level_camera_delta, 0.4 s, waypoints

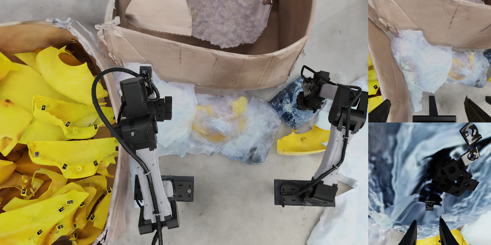R 551 1427 318, -1 100 -4, 100 1 -3, 27. L -103 886 213, 3 88 48, 100 -1 -3, 92. Camera 1504, 0 99 17, 100 0 0

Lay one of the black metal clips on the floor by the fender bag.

R503497512503500500499
